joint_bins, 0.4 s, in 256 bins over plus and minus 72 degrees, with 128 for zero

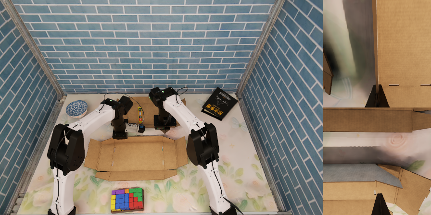R joints 30 133 129 -87 0 28, 384 -86 107, -3 0 -100, 2 -100 0, 0. L joints -25 123 102 -68 1 64, 378 121 60, 1 -3 -100, -100 -2 -1, 3. Camera -119 -62 895, 64 -1 -77, -1 -100 0

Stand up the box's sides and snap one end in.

126 127 127 129 128 126 0 128 128 128 128 128 128 0
